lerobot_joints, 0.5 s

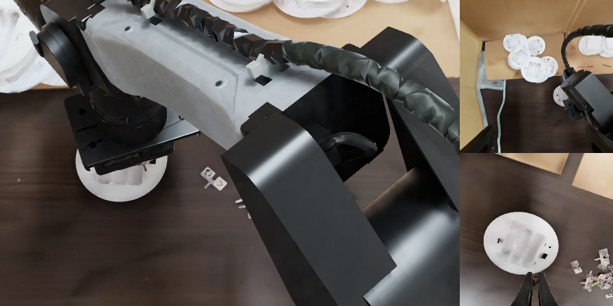R joints 40 108 75 -55 0 20, 267 74 52, 2 2 -100, 34 -94 -1, 9. L joints 12 77 99 -83 5 12, 279 197 324, 50 2 -87, 0 -100 -3, 93. Camera -1 -1 712, 38 -1 -93, 0 -100 1
{"right_j1.pos": 40.0, "right_j2.pos": 108.4, "right_j3.pos": 75.0, "right_j4.pos": -54.9, "right_j5.pos": -0.3, "right_j6.pos": 20.2, "right_grip.pos": 9, "left_j1.pos": 12.4, "left_j2.pos": 76.6, "left_j3.pos": 98.8, "left_j4.pos": -82.7, "left_j5.pos": 5.0, "left_j6.pos": 11.8, "left_grip.pos": 100}

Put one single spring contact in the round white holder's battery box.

{"right_j1.pos": 44.0, "right_j2.pos": 115.3, "right_j3.pos": 79.5, "right_j4.pos": -54.6, "right_j5.pos": -0.4, "right_j6.pos": 32.0, "right_grip.pos": 6, "left_j1.pos": 12.4, "left_j2.pos": 76.6, "left_j3.pos": 98.8, "left_j4.pos": -82.7, "left_j5.pos": 5.0, "left_j6.pos": 11.8, "left_grip.pos": 100}
